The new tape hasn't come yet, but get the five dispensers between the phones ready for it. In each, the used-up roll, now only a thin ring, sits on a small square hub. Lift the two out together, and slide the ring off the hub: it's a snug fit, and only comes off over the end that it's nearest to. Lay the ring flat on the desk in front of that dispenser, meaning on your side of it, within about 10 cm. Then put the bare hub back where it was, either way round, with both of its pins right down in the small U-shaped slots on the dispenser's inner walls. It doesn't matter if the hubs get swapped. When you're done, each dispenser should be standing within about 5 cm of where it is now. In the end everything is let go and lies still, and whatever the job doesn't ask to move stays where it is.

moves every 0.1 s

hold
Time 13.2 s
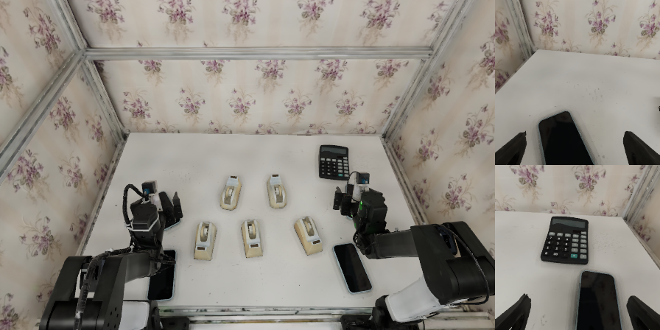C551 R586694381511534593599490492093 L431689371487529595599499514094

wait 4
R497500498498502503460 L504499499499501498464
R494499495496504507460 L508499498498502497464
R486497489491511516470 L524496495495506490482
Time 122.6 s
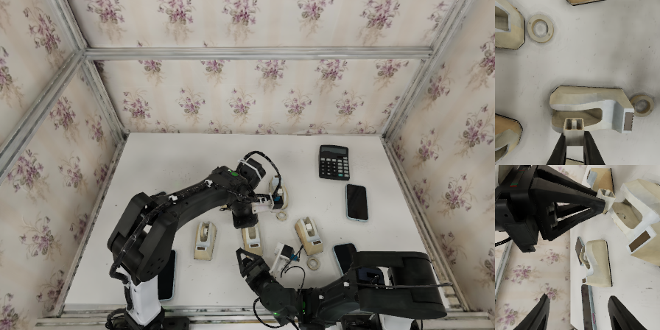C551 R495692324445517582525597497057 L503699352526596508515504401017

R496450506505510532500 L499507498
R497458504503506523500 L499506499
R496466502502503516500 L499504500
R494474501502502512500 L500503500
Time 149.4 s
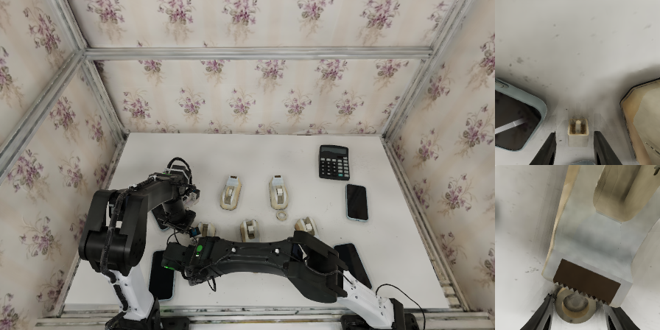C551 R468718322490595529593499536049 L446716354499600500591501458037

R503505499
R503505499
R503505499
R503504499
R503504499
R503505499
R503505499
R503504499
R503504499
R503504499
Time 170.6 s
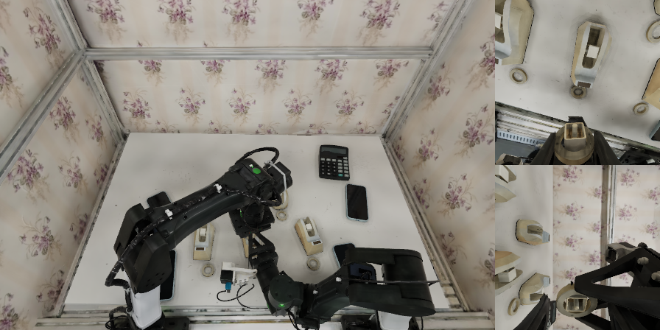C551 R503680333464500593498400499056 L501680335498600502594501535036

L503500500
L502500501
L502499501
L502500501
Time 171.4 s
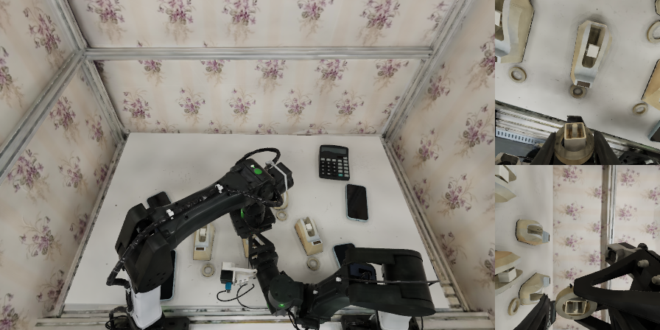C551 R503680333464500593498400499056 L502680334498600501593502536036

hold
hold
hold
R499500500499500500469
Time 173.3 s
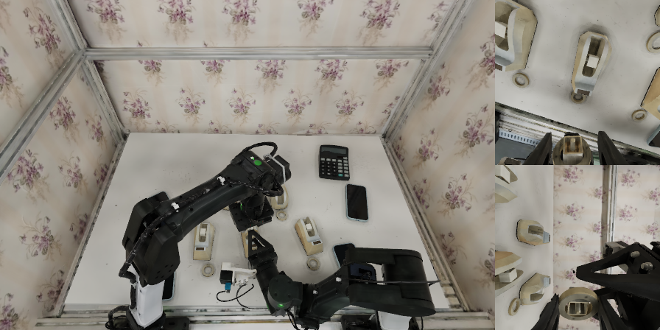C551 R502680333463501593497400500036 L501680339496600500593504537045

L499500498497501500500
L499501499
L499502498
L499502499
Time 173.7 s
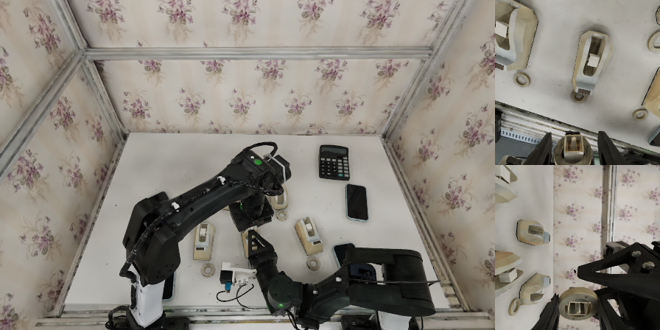C551 R502680333463501593497400500036 L500680338495600499593505536045

hold
hold
hold
hold
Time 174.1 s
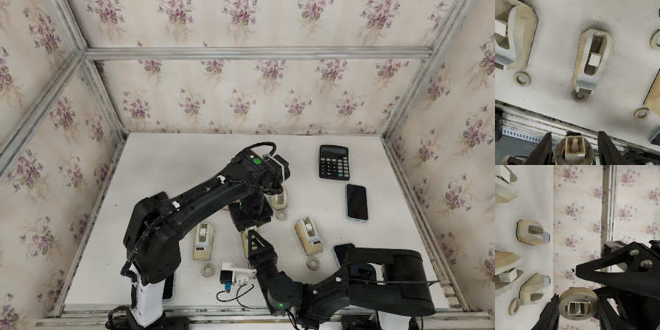C551 R502680333463501593498400500036 L500680338495600497593505536045

hold
hold
hold
L502499499501500500484
L503499497501500500484
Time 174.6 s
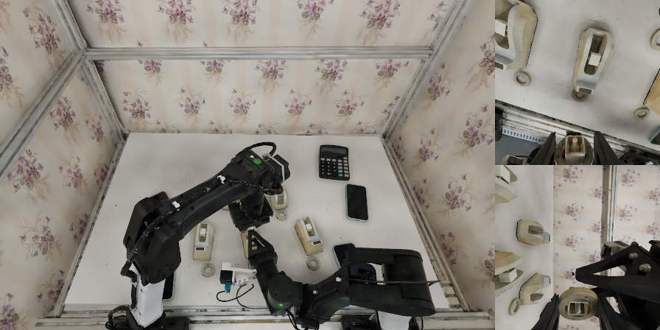C551 R502680333463501593498400500036 L500680338496600497593505536037

L506499494501500500491
L509499492
L508499493
L506499495
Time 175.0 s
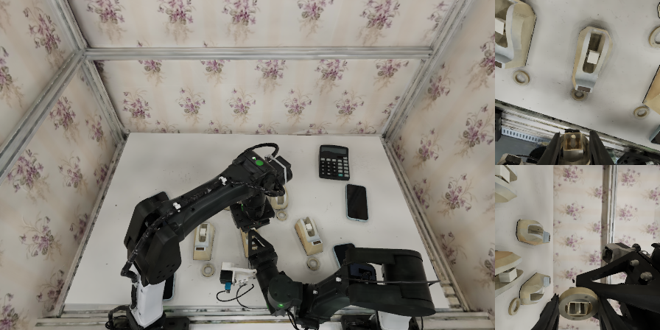C551 R503680333464501593498400500036 L501680338495600498593505535028

L504500496500499500481
L504500496500499500481
L505500496500499499489
L505501494499499499493
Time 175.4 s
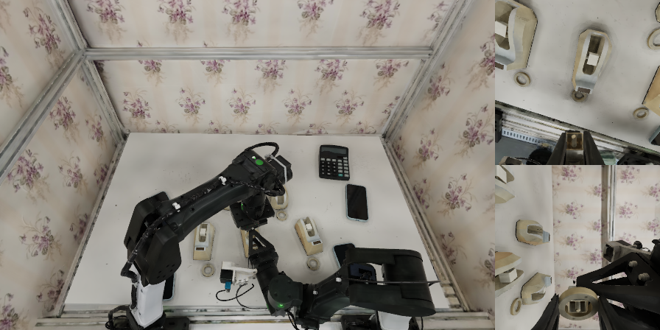C551 R503680333465500594500400500036 L501680338495600499593505535017

L505501494499499499493
L505501495499499499493
L504501495
L505501495
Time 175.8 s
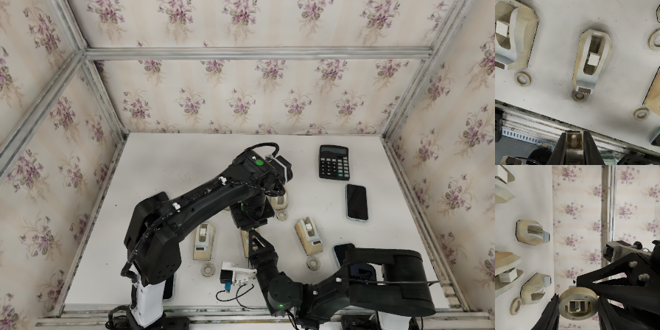C551 R503680333464500593499400500036 L501680338494600499593506536017

R499501499 L505501496
R500501498 L505501497
R501501495 L504502501
R503501492 L503502505
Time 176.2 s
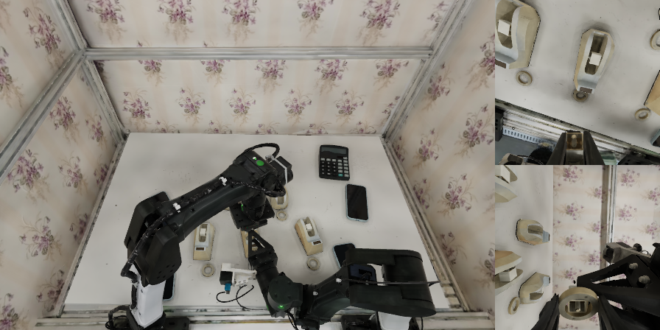C551 R502680333464500593497400499036 L500680337493600499593507536017

R506501488 L501501510
R509501485 L498501515
R509501488495503503490 L492501526501504498490
R507501492492505505490 L486501536504507498490
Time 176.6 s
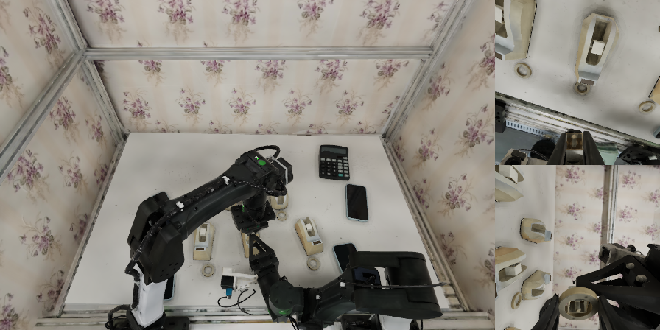C551 R503680330464501593495400500036 L501681335494599492594508534017

R503503502485508508490 L474503549506512499490
R498506510480512510490 L465505555507517500490
R497511523473517511490 L458508554506526501490
R500522532468520508490 L454509552505533501490
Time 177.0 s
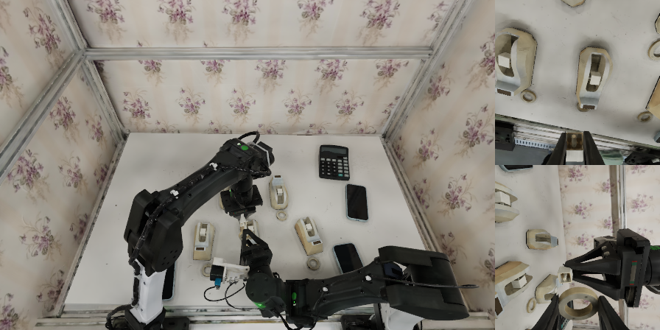C551 R498676331467512594508402516036 L495682347499600493596503527017

R503532539462522506490 L447510555505538502490
R504538541457523506490 L442513557505542502490
R502545542451525507490 L438514561505546502490
R503551541447526507490 L435513565505550502490
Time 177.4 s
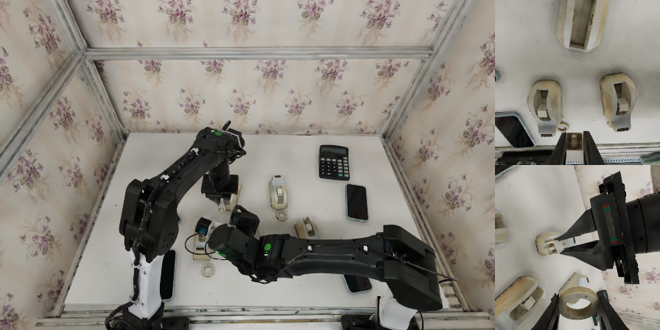C551 R492675347480541589528416545036 L480687362500600494600499496017

R504552537445526507490 L433511567506553502490
R503550532444526508490 L432512566506554502490
R503553521446524508490 L436516559505552503490
R504555512448523507490 L441519553504550503490
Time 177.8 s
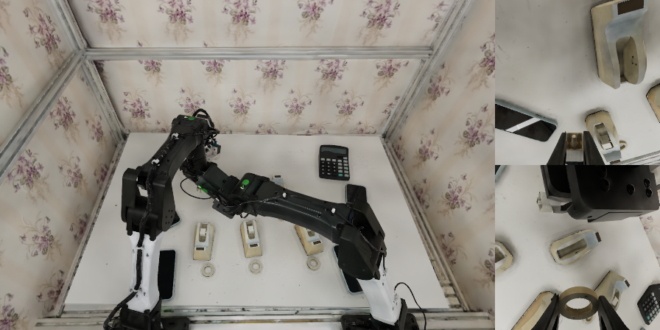C551 R486682367488580559556456571036 L461693384503600497587496451017

R509565497453520504490 L454529542503545504490
R510570488457518503490 L464536534502539504490
R513573480464515501490 L475542524502531504490
R510569480470513501490 L481545521504524503490
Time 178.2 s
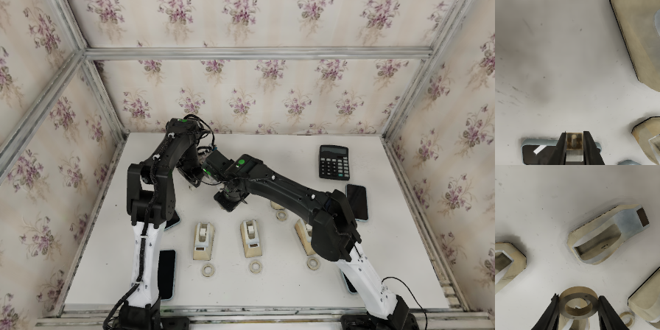C551 R487698369488595528568488572036 L455706393502600495567495426017

R507557484478511500490 L484539518505518503490
R507551488483509499490 L484535514504513503490
R507542491489507497490 L484525512504509504490
R509535493492505496490 L483517509503506504490
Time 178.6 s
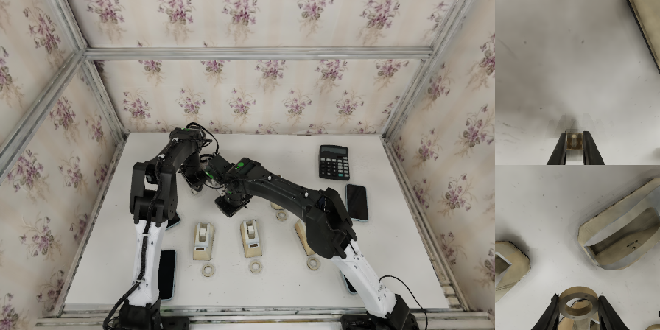C551 R486706366485598516572499569036 L455716395503600497558496419017

R509528495494504496490 L483509507503504504490
R510525496495504495490 L483506505502503504490
R511524496495504495490 L483505503501503504490
R512524496495504494490 L482505502500503504490
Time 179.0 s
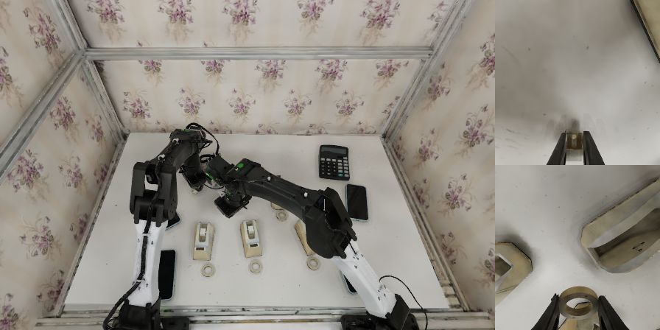C551 R486707366484598516572501569036 L455717396503600499558497418017

R512524496495504494490 L482505501500503504490
R512522497496504494490 L482504501500503504490
R510516497497503495490 L484504501500502504490
R506508498498502497490 L486504501500501504490
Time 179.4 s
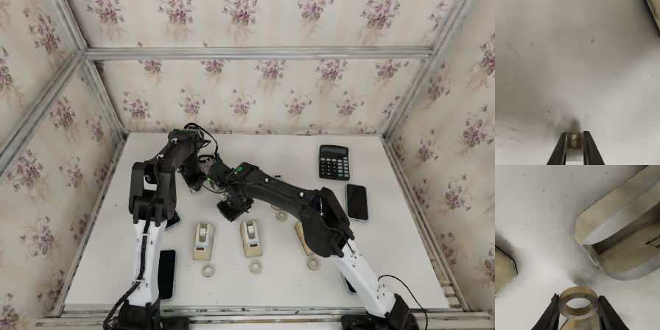C551 R488713365489599512575500567036 L453717397502600499556498417017

R502500499 L490504500500500503490
R501498500 L494503499
R500497500 L496503498
R499497501 L496503498
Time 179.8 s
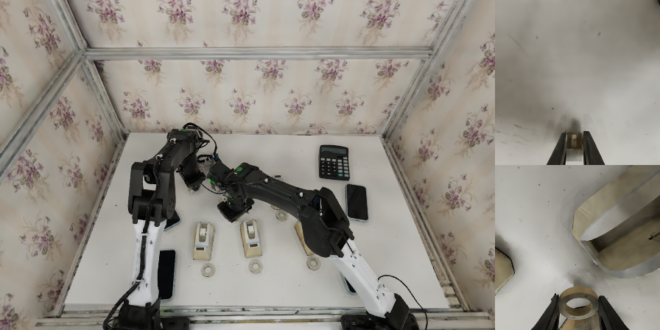C551 R489713365490599511575500566036 L452717397501600500555499417017

R499497501 L495503498
R499497501 L496503498
R498497502 L496503498
R498497502 L496503499
R498497502 L496503498
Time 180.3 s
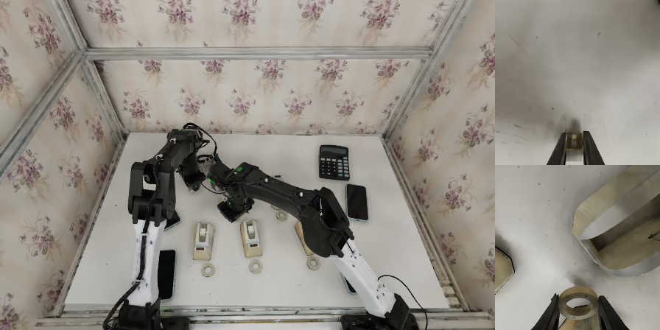C551 R489713365490599511575500566036 L452717397501600500555499417017

R499498501 L496503498
L496503499
L496503498
L496503498
R500502501 L496503499499499502521
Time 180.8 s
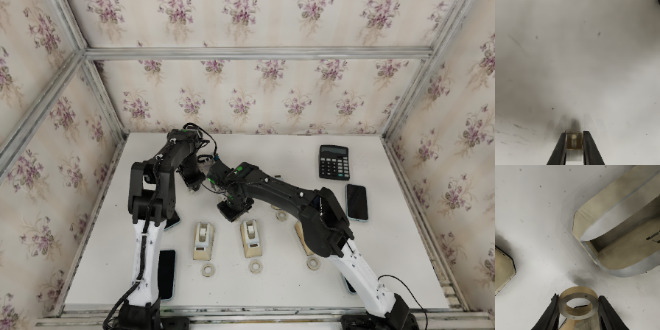C551 R489713365490599511575500566036 L452717397501600500555499417019

R500504501 L496503498499499502521
R500510502501500500508 L495498498499499501516
R501516502 L497491498
R502521502 L498490498501500498500
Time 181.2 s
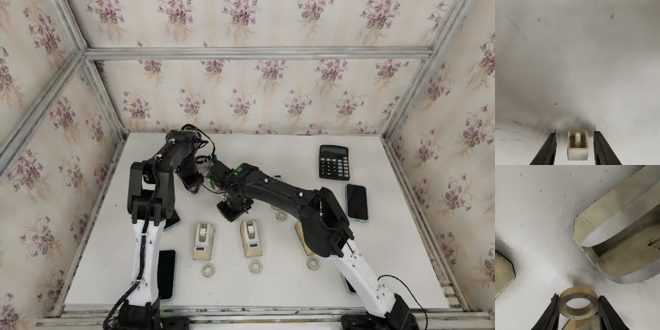C551 R488714365489599512575500566037 L449718396499600499556500417036

R503523501 L498490497503501497500
R502518501 L499491497503501496500
R502515501 L499491497503501496500
R503512500499499499514 L501491499502500497500
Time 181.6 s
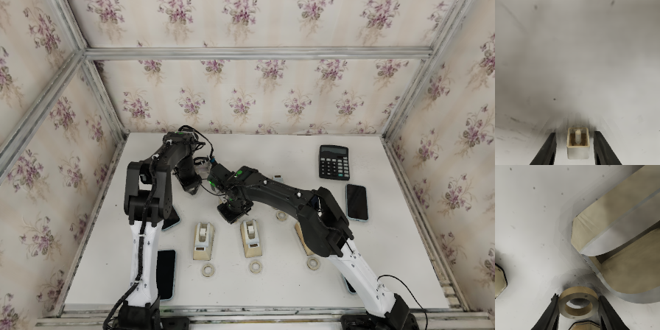C551 R488717366488599513575500566039 L448718396500600500555500417036

R503510499499499499510 L502491499
R504510499499499498505 L502490499
R504510498 L502490498
R503509498 L502491498
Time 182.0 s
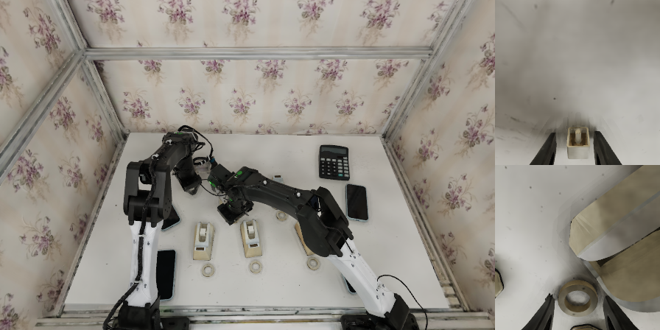C551 R488717366488599513575500566047 L448718396500600500555500416036

R503506498 L502490498
R501503499 L502491499
R501503499 L502491499
R501502499 L503491500
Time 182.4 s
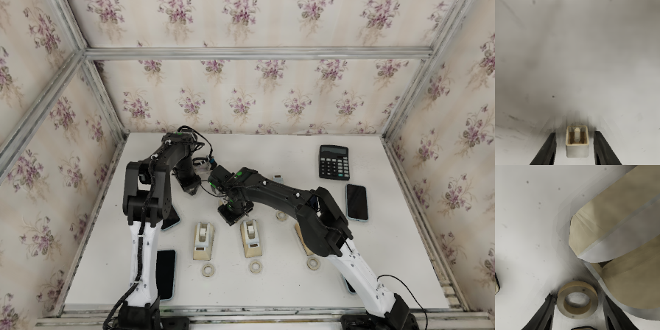C551 R489718366489599512575500567047 L448718395501600500555499417036

R501502499 L503491501
R501502500 L503492502
R501502500 L502493504
R501502499 L502495504
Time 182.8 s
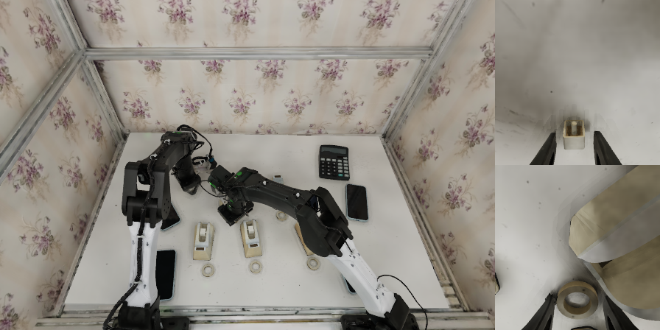C551 R489718366489599512575500567047 L448717395502600500555499417036

R501502499 L502497503
R501502499 L501499503
R501502500 L501499503
R501502500 L501499503
R501502500 L501499503
R501502500 L501499503
R501502499 L501499503
R501502500 L500499502
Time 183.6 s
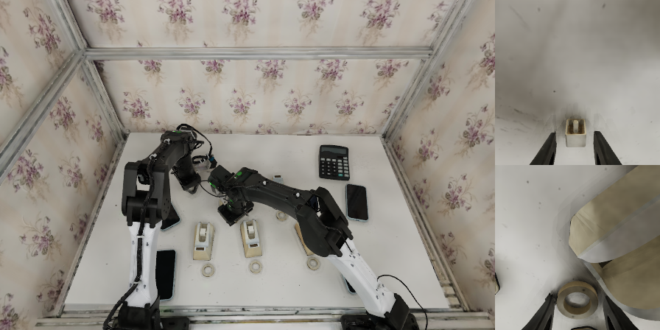C551 R489718366489599512575500567047 L448716395502600501555500417036

R501502499
R501502500
R501502500
R501502500 L500501500500500500475
R501502500 L500501499500500500475
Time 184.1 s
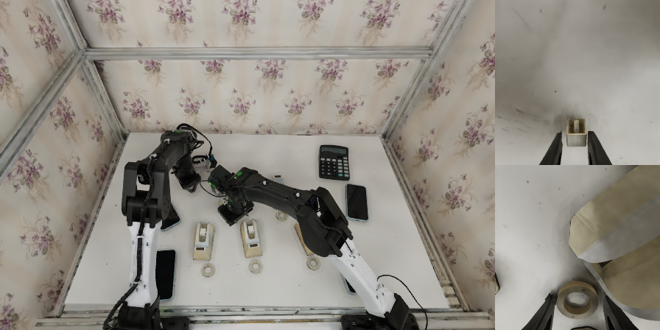C551 R489718366489599512575500567047 L448716395502600501555500417021

R501502500 L500501499500500500487
R501502500 L500501499500500500495
R501502499 L500501499500500500495
R501502499 L500501499499500500495
R501502500 L500501499499500500505
R501502500
R502501499
R502499499
R503488498500502500500
R505477496500503500500
R508458494500506500500 L500492499500503500500
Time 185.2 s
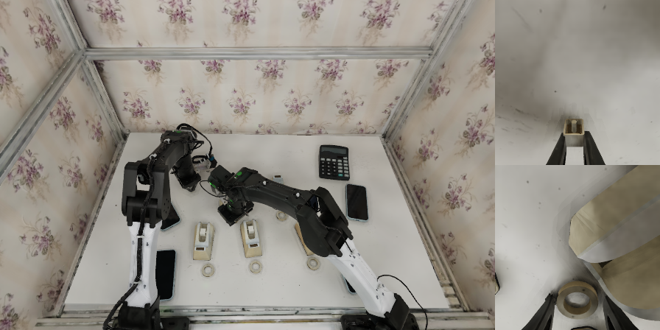C551 R489718366489599512575500567047 L448716395502600501555500417017

R510438492501508501500 L500484498501505500500
R514420491502510502500 L500466496501509500500
R514404493505511505500 L500450494502513500500
R525405496507512507500 L508440493503519499500
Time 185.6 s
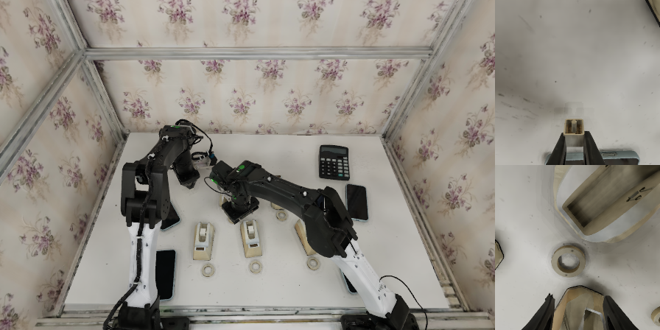C551 R494707362496599510579497561047 L449708395502600502550500413017

R538416496507514508500 L517439489503523499500
R561439494506516506500 L536456484502530500500
R574459495505518505500 L554473480501536500500
R577469498506518505500 L569491479500541501500
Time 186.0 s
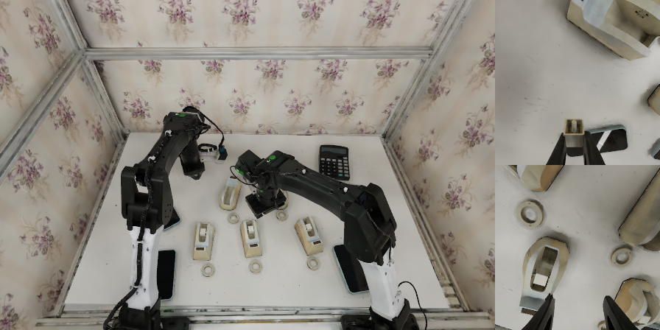C551 R512695359498599511586496551047 L457694393503600506529504404017

R571470503509517508500 L574498482501542501500
R568469505511516509500 L562505487502536500500
R568470504511516508500 L550511492502530500500
R569471504511515507500 L530520496500519500500
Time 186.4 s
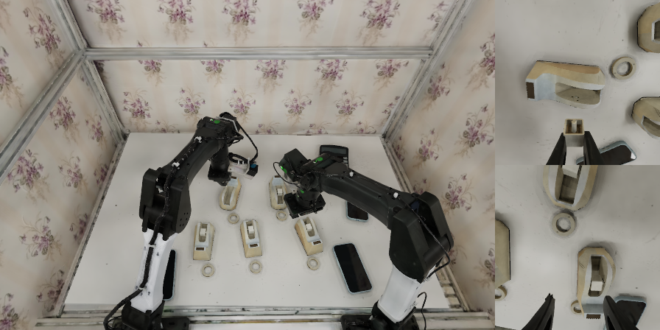C551 R543693357499599513595497530047 L482694386505600505487506401017

R570474503511514506500 L515525501498512501500
R571476501510513505500 L505526502497506501500
R572477500510512505500 L502527500496504502500
R567478501510510504500 L501523500497503502500
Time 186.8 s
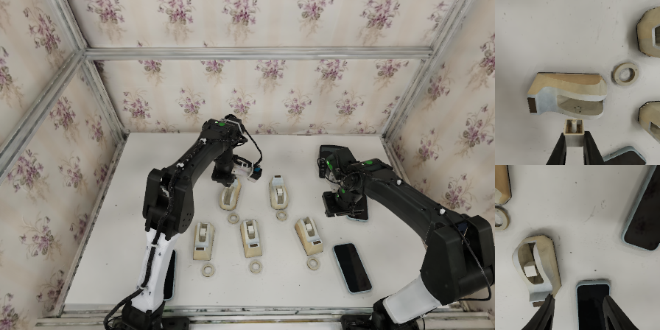C551 R570691355502599517599497511047 L484696387506600506482507402017

R562480500509508504500 L500520499497502501500
R544481501508504504500 L499520499496502502500
R530483502508501504500 L499520498496502502500
R512484503508498504500 L499519498496502502500
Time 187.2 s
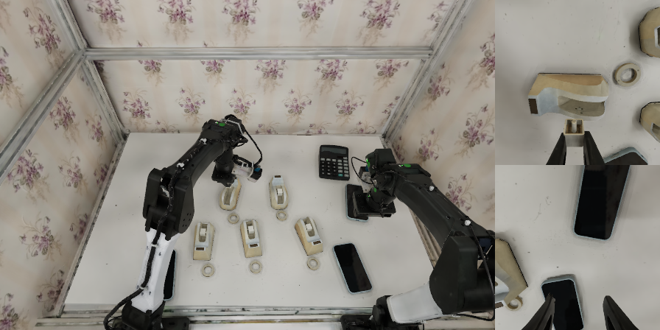C551 R587690354503598518600497500047 L484696387506600506481507402017

R500484503507497504500 L499519498496502502500
R494483504507497504500 L499517498496501501500
R493483504507498503500 L499512498
R494483504507498503500 L499505499
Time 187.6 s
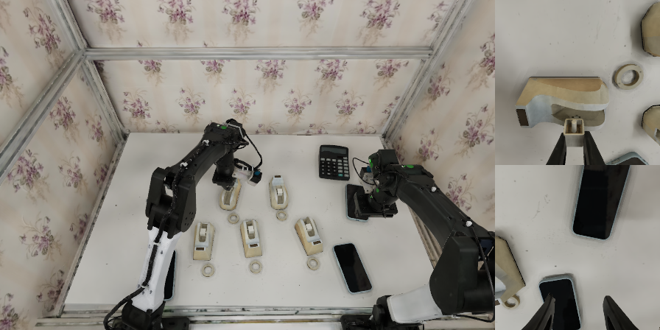C551 R588690354502598519600497501047 L484701386504600502480503402017

R494483504508498503500 L501500499
R495485504507499503500
R496489504505499502500
R498495504
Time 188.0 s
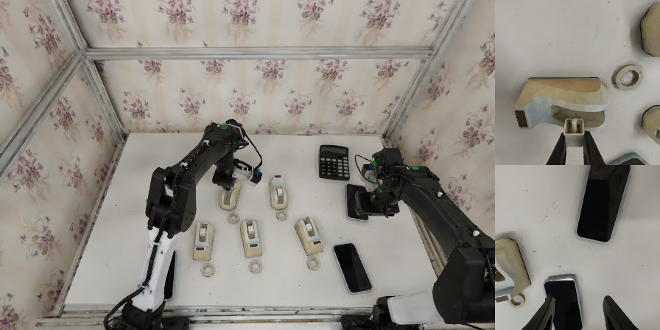C551 R587686354500597524600499502047 L484701386505600502480503402017

R499498503
R500498503
R500498503
R500498503
R500498503
R501499502
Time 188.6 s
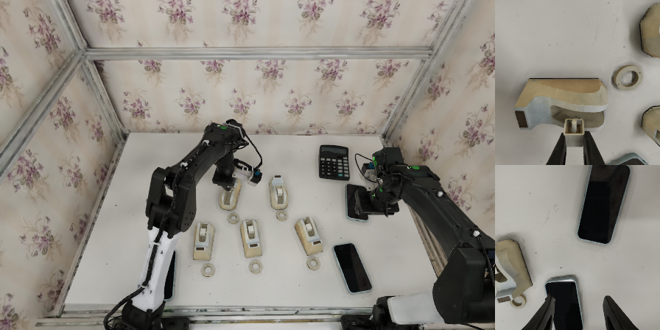C551 R587686355499597525600500503047 L484701386505600502480503402017

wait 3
L500501501
L500503501500501501500
L499503501
L499504501
L499504501
L499504501
L499504501
L499504501
L499504501
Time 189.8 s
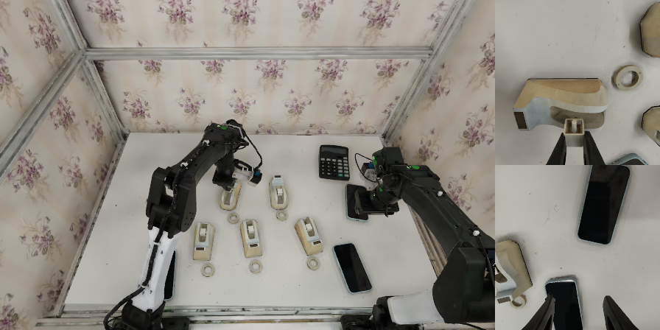C551 R587686355499597525600500503047 L484701386505600502480503402017

L499503501
hold
hold
hold
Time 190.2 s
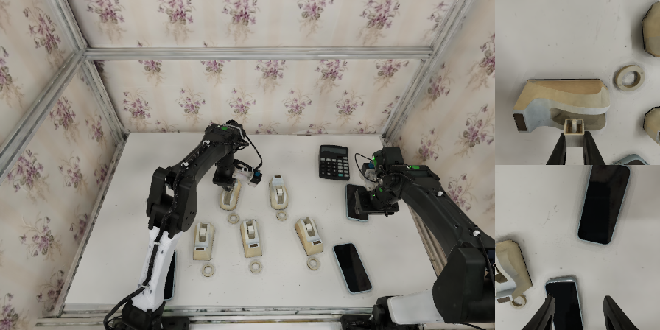C551 R587686355499597525600500503047 L484702387505600502479503402017

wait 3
L498500500
L497501500
L497500500
L498501500
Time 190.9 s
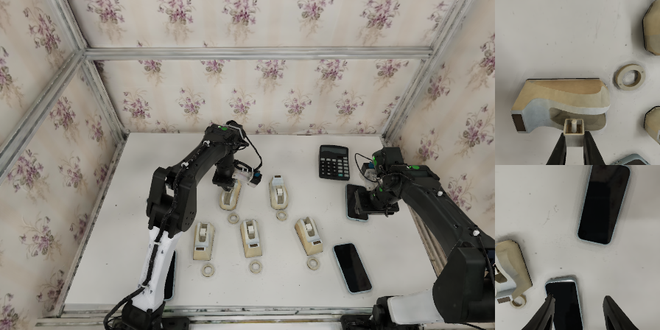C551 R587686355499597525600500503047 L484702386504600502479503402017

hold
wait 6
L499500501
L499502500
L499506500498500500500
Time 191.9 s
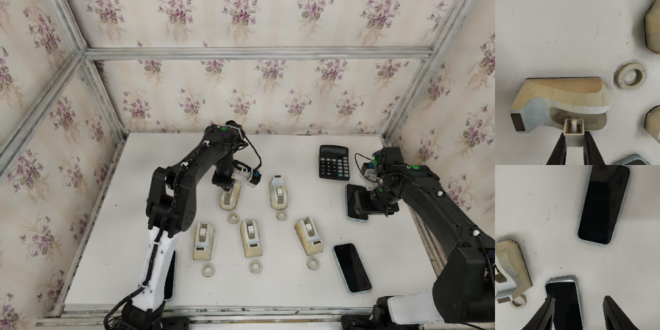C551 R587686355499597525600500503047 L483702387504600502479503402017

L500509499497500501500
L500512499497500501500
L500513500497500501500
L500510500
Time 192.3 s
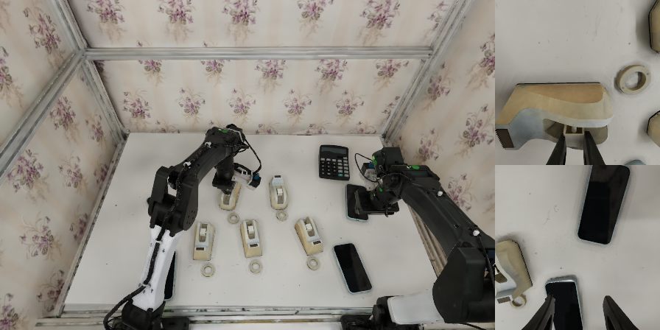C551 R587686355499597525600500503047 L483707386503600499479499402017

L501507501499500501500
L501505501
L500504501
L500503501
L500503501
L500503501
L500503501
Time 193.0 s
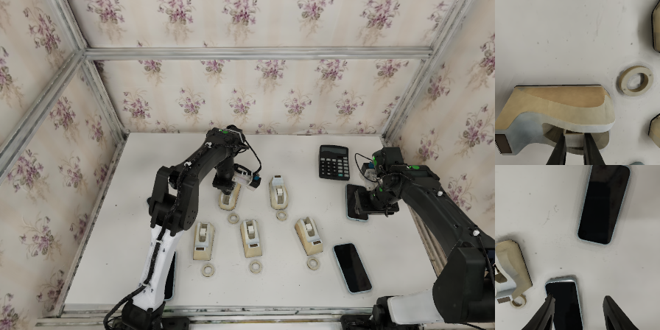C551 R587686355499597525600500503047 L483707386503600498479499402017

L500503501
L500503501
L500503500
L500503500
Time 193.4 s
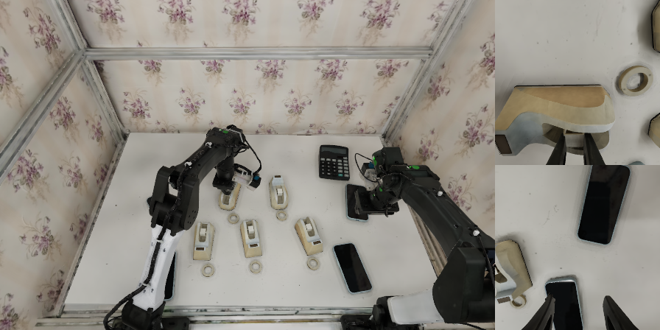C551 R587686355499597525600500503047 L483707386503600498479499402017

L500503500
L500503500
L500502499499500500514
L500501499499500500513
L500499500500500500509
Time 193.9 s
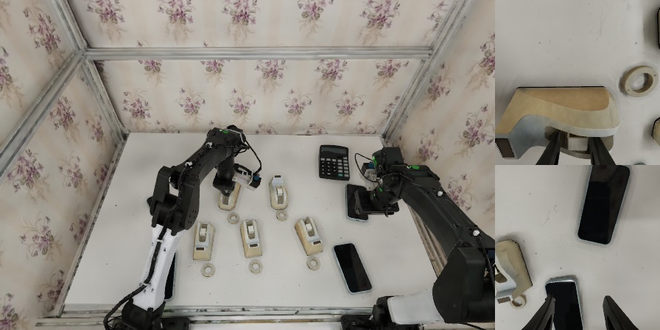C551 R587686355499597525600500503047 L483708387502600499478499402029

L500497498
L501493499501499499500
L501489499
L501477500504499498500
L502464501507500496500
L502451502511500495500
L502437503514499494500
L497436498514499493500
